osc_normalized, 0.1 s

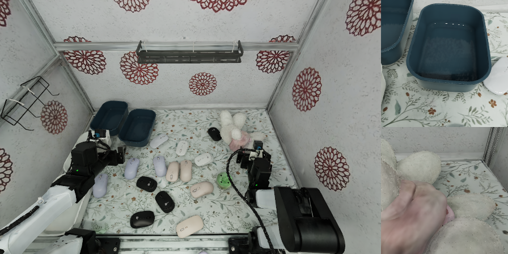R 361 -346 123, 95 -18 -24, -17 -98 7, 91. L 346 262 175, 87 -8 -49, -7 -100 4, 84. Camera -59 -62 796, 64 0 -77, -1 -100 0

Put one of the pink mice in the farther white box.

[0.000, 0.000, 0.000, 0.000, 0.000, 0.000, -1.00, -0.059, -0.168, 0.005, 0.036, 0.086, -0.140, -0.82]
